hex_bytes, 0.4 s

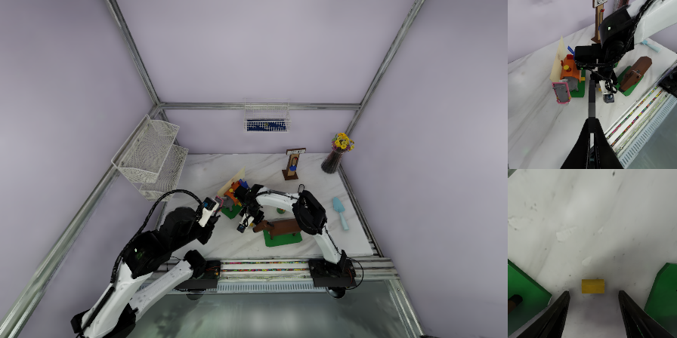R -8 863 346, -11 98 -15, -85 -1 52, 64. L -144 611 251, 47 64 61, 79 1 -61, 6. Camera 892, 1 77 63, 100 -1 0

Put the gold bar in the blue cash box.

7FD80581B800800800523800800800800800800FFF
